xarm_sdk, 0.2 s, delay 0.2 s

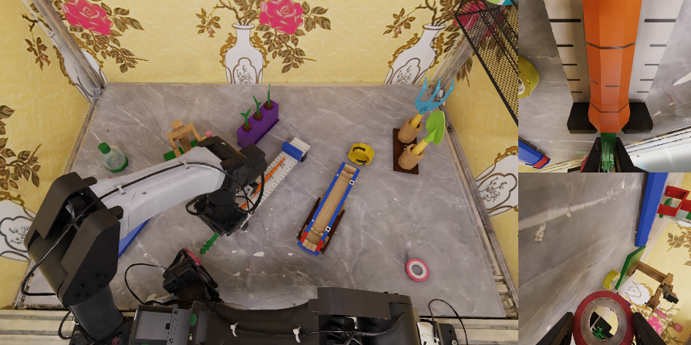R 146 160 72, 77 28 -58, 40 50 77, 53. L 220 101 72, -20 14 -97, -60 -80 1, 10. Camera 10 -9 726, 49 3 -87, 2 -100 -2
right.set_servo_cartesian([146.1, 160.3, 72.4, 126.8, 15.8, 121.4])
right.set_gripper_position(499)
left.set_servo_cartesian([219.5, 100.6, 71.9, 179.5, 14.1, -37.3])
left.set_gripper_position(96)

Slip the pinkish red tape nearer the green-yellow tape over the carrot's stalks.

right.set_servo_cartesian([148.7, 149.9, 71.7, 127.2, 16.5, 121.5])
right.set_gripper_position(121)
left.set_servo_cartesian([221.9, 99.7, 70.8, 179.6, 16.1, -38.2])
left.set_gripper_position(78)
